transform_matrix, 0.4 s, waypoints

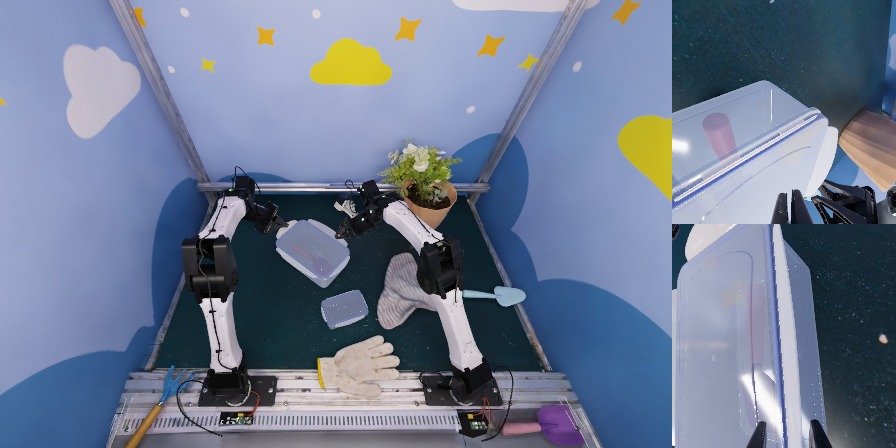R 458 25 106, 1 69 -72, 60 -58 -55, 20. L 487 218 128, 26 -61 -75, 64 -47 61, 0. Camera -124 52 876, 64 -1 -77, 0 -100 1
right matrix: 0.802 0.597 0.007 0.458 0.429 -0.584 0.689 0.025 0.415 -0.550 -0.724 0.106; gripper: 0.020
left matrix: 0.725 0.636 0.264 0.487 0.636 -0.471 -0.612 0.218 -0.265 0.612 -0.745 0.128; gripper: 0.000

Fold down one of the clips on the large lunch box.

right matrix: 0.669 0.734 0.115 0.403 0.625 -0.640 0.448 0.021 0.402 -0.228 -0.887 0.129; gripper: 0.009
left matrix: 0.731 0.622 0.281 0.488 0.632 -0.462 -0.622 0.217 -0.257 0.633 -0.731 0.134
